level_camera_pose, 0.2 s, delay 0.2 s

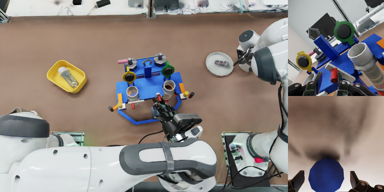R 763 902 559, 70 71 0, 1 -1 100, 84. L 47 620 195, -37 25 90, 77 62 14, 30. Camera 934, -2 94 33, 100 2 0
R691726390570571500501499600084 L512655299463525590577562514030

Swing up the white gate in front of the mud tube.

R691726390570571500501499600085 L515655294462525589576563515030
